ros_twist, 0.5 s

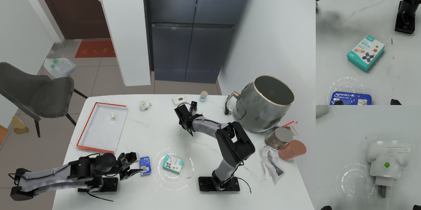R 353 -205 68, 59 -29 -76, -34 -94 9, 80. L 58 84 166, 21 -84 -50, -96 -26 3, 47. Camera -166 -24 980, 57 2 -82, 0 -100 -3

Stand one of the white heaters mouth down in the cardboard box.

right_twist: {linear: {x: 0.000, y: -0.001, z: 0.001}, angular: {x: -0.01, y: 0.01, z: 0.00}}
right_gripper: {position: 0.080}
left_twist: {linear: {x: 0.000, y: 0.000, z: 0.000}, angular: {x: 0.00, y: 0.00, z: 0.00}}
left_gripper: {position: 0.047}
